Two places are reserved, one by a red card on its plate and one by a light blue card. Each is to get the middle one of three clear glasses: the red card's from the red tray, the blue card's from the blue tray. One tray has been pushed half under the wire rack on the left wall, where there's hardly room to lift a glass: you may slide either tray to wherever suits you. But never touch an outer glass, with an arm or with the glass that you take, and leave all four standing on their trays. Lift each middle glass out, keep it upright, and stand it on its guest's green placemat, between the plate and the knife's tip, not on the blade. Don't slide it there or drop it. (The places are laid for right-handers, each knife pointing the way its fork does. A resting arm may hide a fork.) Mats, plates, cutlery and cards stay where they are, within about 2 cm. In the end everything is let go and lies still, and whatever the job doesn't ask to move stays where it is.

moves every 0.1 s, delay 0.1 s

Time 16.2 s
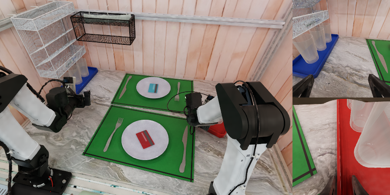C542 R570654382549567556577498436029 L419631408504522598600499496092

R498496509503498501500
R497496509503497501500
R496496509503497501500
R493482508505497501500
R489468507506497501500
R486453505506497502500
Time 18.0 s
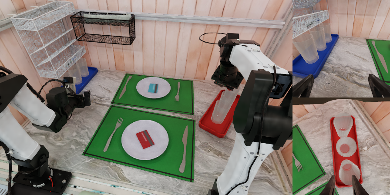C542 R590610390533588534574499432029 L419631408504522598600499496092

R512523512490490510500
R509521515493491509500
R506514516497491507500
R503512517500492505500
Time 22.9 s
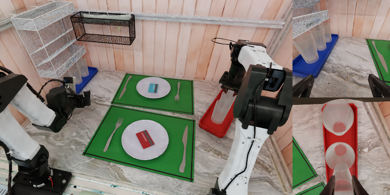C542 R596622393522595524578498437029 L419631408504522598600499496092

R501500510503498500500
R501500509503498500500
R500500509503498500500
R500500509503498500500
R502508512503497501540
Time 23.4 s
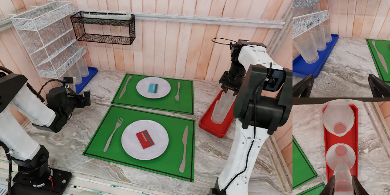C542 R596622393522594525578498437029 L419631408504522598600499496092

R503516514502497501540
R505524516502497501535
R505530516501497501514
R504525514501497501507
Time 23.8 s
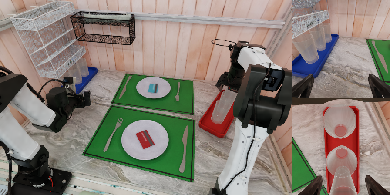C542 R597627395521595525578498438081 L419631408504522598600499496092

R504520514502497500500
R504516514503497500500
R503516513503498500500
R503516511502498501500
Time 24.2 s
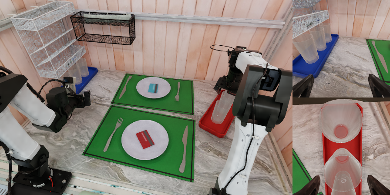C542 R598631397522594525579499438081 L419631408504522598600499496092

R502515510
R503514510
R503514509502498501500
R502515509
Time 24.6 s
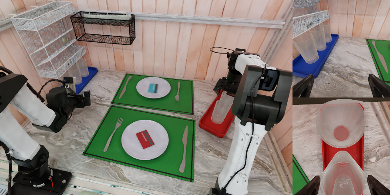C542 R599634398522594525578499438081 L419631408504522598600499496092

R502515508
R501512508502498501500
R501509508502498501500
R500507507
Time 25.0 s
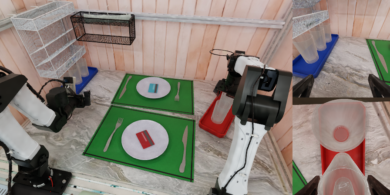C542 R599636398521594526578499438081 L419631408504522598600499496092

R500507507
R500507506
R500507506
R500507506
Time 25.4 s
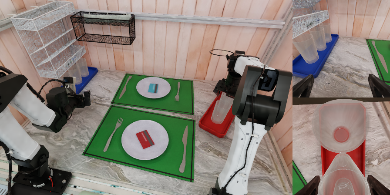C542 R599636399522594526578499438081 L419631408504522598600499496092

R500507506
R500507506
R500507506
R500507506
R500506505
R500503503
R500501502
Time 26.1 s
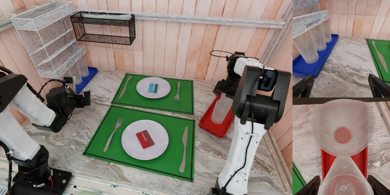C542 R599637400520594526579500439081 L419631408504522598600499496092

hold
hold
hold
R500500501500499500495
R500500501500499500495
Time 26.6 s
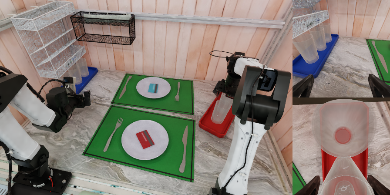C542 R599638400520594527579500439080 L419631408504522598600499496092

R500500501500499500490
R500500501500499500490
R500500501500500500490
R500500501500500500490
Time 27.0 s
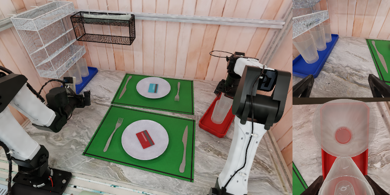C542 R599638400520594527580500439066 L419631408504522598600499496092

R500500501500500500490
R499500501500500500490
R499500501500500500490
R499500501500500500495
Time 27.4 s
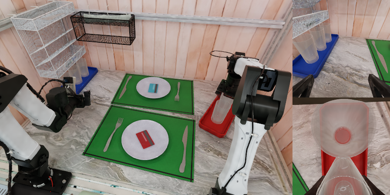C542 R599638400520594527579500439060 L419631408504522598600499496092

R499500501500500500495
R499500501500500500495
R499500501500500500505
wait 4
R500486503502500499500
R501472505503500499500
R499456507504500498500
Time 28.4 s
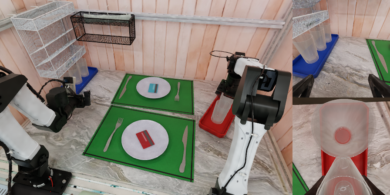C542 R599637400520594526579500439060 L419631408504522598600499496092

R497442510506500498500
R480446515505500498500
R462458519503500499500
R440478518
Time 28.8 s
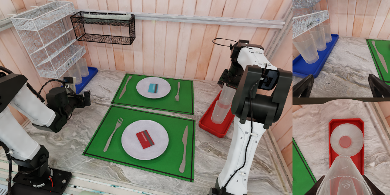C542 R597622406522592532580502440060 L419631408504522598600499496092

R430491514498500501500
R429491502500501501500
R434482495504502500500
R440476483507504499500
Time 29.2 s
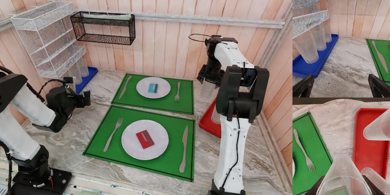C542 R571625410517594529583502445060 L419631408504522598600499496092

R443467474510504499500
R447459467513505500500
R451456465515505500500
R457462459513506500500
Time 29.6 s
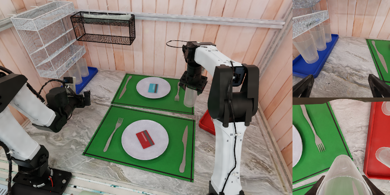C542 R551625398516595528584501446060 L419631408504522598600499496092

R461469454510507500500
R467474451509507500500
R472475450508507501500
R482484458508507501500
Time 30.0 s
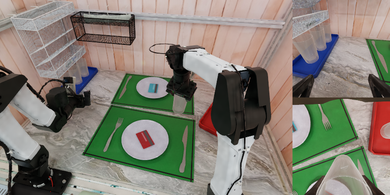C542 R536622382516594529584502445060 L419631408504522598600499496092

R489493468508507500500
R496507482507507499500
R499516494507506499500
R501518503507504499500
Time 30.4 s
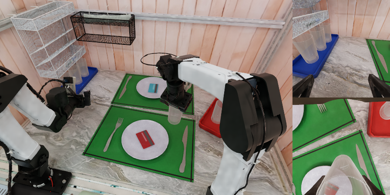C542 R532628371517595527582501442060 L419631408504522598600499496092

R501517508507503499500
R501515510506502499500
R501516509505502498500
R502512506503502497500
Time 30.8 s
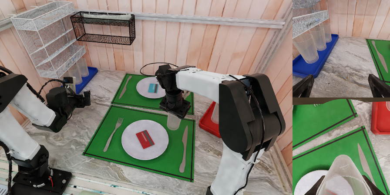C542 R532636372517595527581502441060 L419631408504522598600499496092

R503506502502502497500
R503500501502501498500
R503501499
R503500499
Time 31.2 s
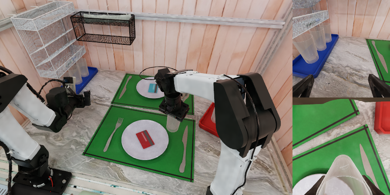C542 R532638372518595527581502441060 L419631408504522598600499496092

R503500499
R504500499
R504500499
R504500499
R504500499
R504501499
R503500499
R503500499
R503500499
R503500499
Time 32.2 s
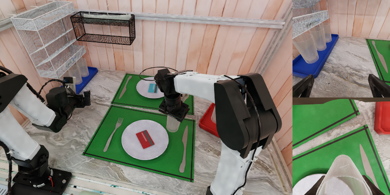C542 R532638372518594528581502441060 L419631408504522598600499496092

R504500499
R504500499
R503500499
R503500499
R503500499
R503500499500501498532 L495498502498501500460
R503500499499501498532 L490496503495503501460
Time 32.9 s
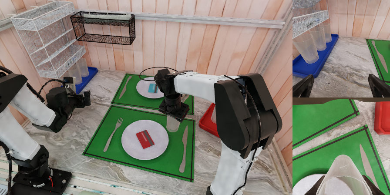C542 R532638372518594528581502441072 L419631408504522597600499496074

R503499499499501499520 L481494506490505502460
R502499499 L477492509486508503477
R501485499501501500500 L476498510480511504486
R500471498502501500500 L477508507474514504500
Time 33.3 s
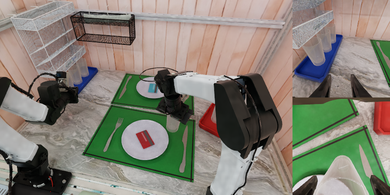C542 R532638372519594528581502441091 L409625412504528596600500496030

R500457496 L479519503470516504500
R499443495503501501500 L481524500469517504500
R499449493503500501500 L491524496474515503500
R500451489 L495533500476514502500
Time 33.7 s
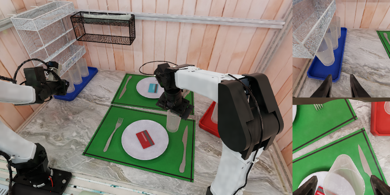C542 R531628373518593531580504440091 L398626417510549587599503487030

R501457486 L498536503479513501500
R501460487 L494532507482510501500
R501464488 L497525507489507501500
R502470488 L502518506494506500500
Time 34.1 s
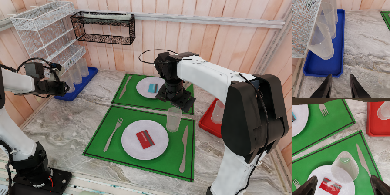C542 R531620372518593531580504440091 L396635419516564575598501478030

R502473489 L505516505497504500500
R502475490 L504512507498503499500
R501478491 L504505508
R501484493 L502499508
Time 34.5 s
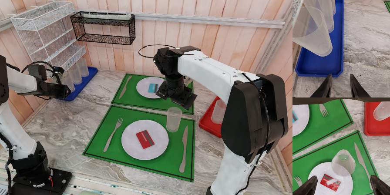C542 R531616371519594529580503440091 L397642419517568572597500477030

R501489495500500499500 L502495507503502500500
R500492496499500499500 L502494507503502500500
R500495496 L502495506502502500500
R500495497498500499500 L503496505
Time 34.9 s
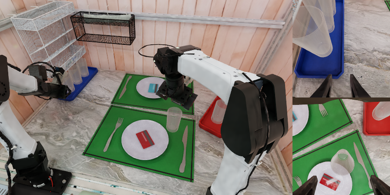C542 R531616370519594529580502440091 L397641420517567572597500477030

R500495497 L503496505
R500495497 L503496505
R500494497 L503496505
R499494497 L503497504
R499493497 L503497504
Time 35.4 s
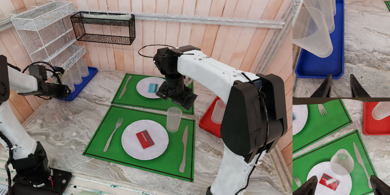C542 R531616370519594528580501440091 L396641420517566573597500477030

R499495498 L503498503
R500496498 L503499503
R500497498 L503499503
R500496498 L503499502
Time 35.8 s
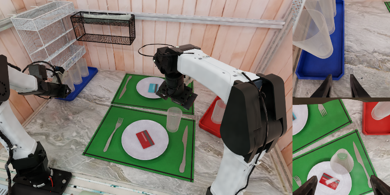C542 R531616370519594528580501440091 L396641421517566573597501477030

R500496498 L503499501
R500496498 L503499501
R500496498 L503499501
R500496498 L503499501
R500496498 L502499501
R499497499
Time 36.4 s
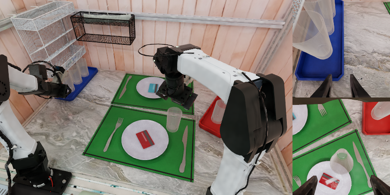C542 R531615370520594528580501440091 L397641421518566573597500476030

R499498499
hold
hold
hold
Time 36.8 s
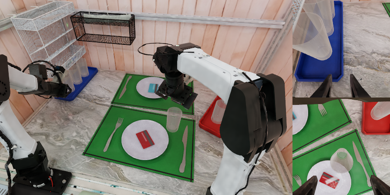C542 R531615370520594527580501440091 L397640421518566573597500475030

hold
L502507504
L503514508500501500500
L505521513
L504520515
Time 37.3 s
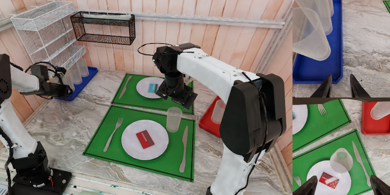C542 R531615370520594527580501440091 L398645422520568571597499474030

L502510513503500500500
L500505514504499500500
L499503513505499500500
L500506513504499500500
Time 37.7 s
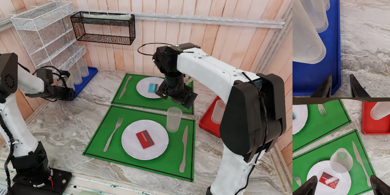C542 R531615370520594527580501440091 L399650425521567571596499473030

L501505509
L501503508
L500501508502498500500
L499503508
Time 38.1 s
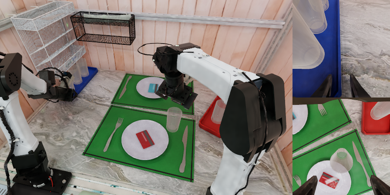C542 R531615370520594527580501440091 L400653427521566572596500472030

L499505507
L499506506
L498504505
L497501504501497500500
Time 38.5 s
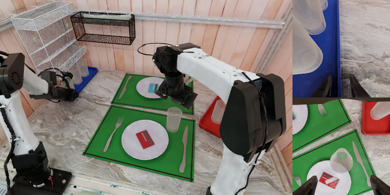C542 R531615370520594527580501440091 L401654429522566572596500472030

L497500502501497500500
L497500501
L497500501
L497500501
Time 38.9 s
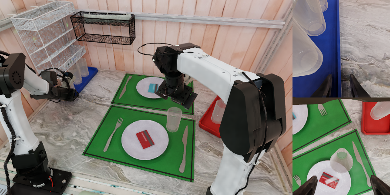C542 R531615370520594527580501440091 L401654429522566572596500472030

L497501500
L497501500
L497501500
L497501500
L497501500
L497501500
L498502499
L499502499
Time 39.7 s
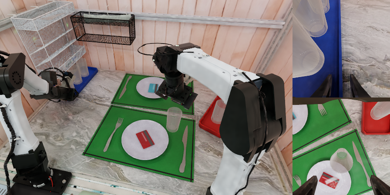C542 R531615370520594527580501440091 L400654430520565573596500473030

L499502498499499500477
L500502498499500500477
L500502498499500500489
L499503498
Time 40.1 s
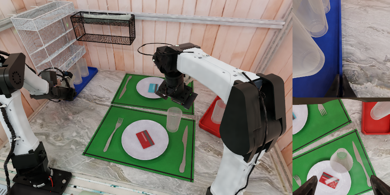C542 R531615370520594527580501440091 L400654430520565573596500473005

L499503498
L499503498
L499503498
L499503498
L499503498
L499503498
L499503498
L500503498
L500503498
L500503498
L500502498
L500503498
L500502498
L500502498
L500503498
L500502498499500501495
L500502498499500501495
L500503498
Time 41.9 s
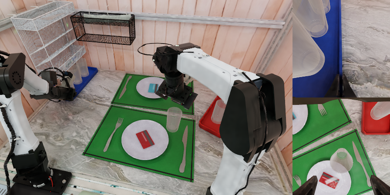C542 R531615370520594527580501440091 L400654430520565573596500473005

L499503498
L499503498
L506504494499501500496
L513505491498502499496
L521506484498503499496
L530507478497504498496
L539506471497505498496
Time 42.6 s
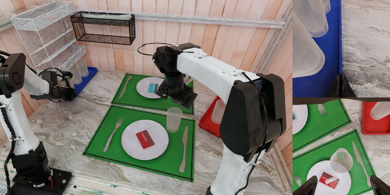C542 R531615370520594527580501440091 L401654429518564574597501476005

L547506467496507498496
L551506465496507497496
L553506464496507497496
L552505464496507497496
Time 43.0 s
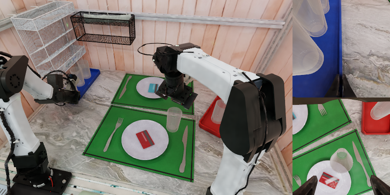C542 R531615370520594527580501440091 L410654422517564575597501477005

L548505465496507497496
L538505472496507497496
L533505474497506497496
L530504476497506498496
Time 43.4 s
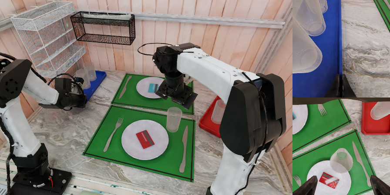C542 R531615370520594527580501440091 L419654416518565574597501476005

L529504476497506498496
L528504477496507498496
L525504479497507498496
L523504480497507498496
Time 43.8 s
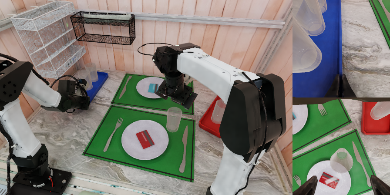C542 R531615370520594527580501440091 L423654413517564574597501477005

L521504482497507498496
L518504484497507498496
L513503487497506499496
L510502489498505499496
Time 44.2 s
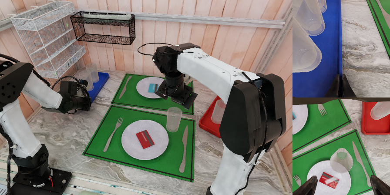C542 R531615370520594527580501440091 L425654412517564575597500477005

L507501491498503500496
L506500492498503500496
L506500492498503500496
L506500492498503500496
L506500492498503500496
L506500492498503500496
L506500492499503500496
L505501493499503500496
L504501495
